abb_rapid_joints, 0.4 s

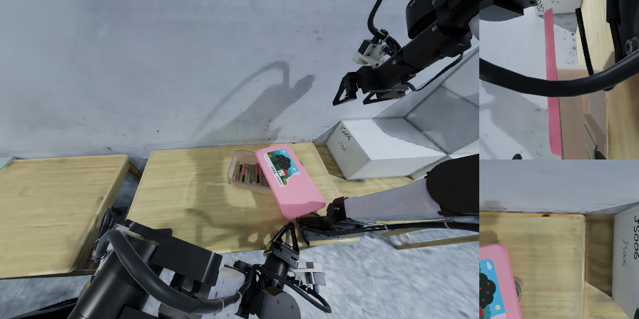R joints -13 78 98 -86 -7 -12, 273 -349 297, 43 3 -90, 3 -100 -2, 92. L joints -112 133 58 63 -78 82, -4 -149 72, 84 -54 -3, 1 8 -100, 42. Camera -82 0 531, 59 -5 -81, -7 -100 0
T_ROB_R: MoveAbsJ [-12.6,78.3,98.0,-85.6,-6.8,-12.2], vmax, fine, tool0;
T_ROB_R: g_MoveTo 91.8;
T_ROB_L: MoveAbsJ [-111.7,133.1,58.1,62.6,-78.1,82.2], vmax, fine, tool0;
T_ROB_L: g_MoveTo 42.2;

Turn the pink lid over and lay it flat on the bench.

T_ROB_L: MoveAbsJ [-106.4,134.7,61.6,62.5,-75.1,81.8], vmax, fine, tool0;
T_ROB_L: g_MoveTo 41.6;
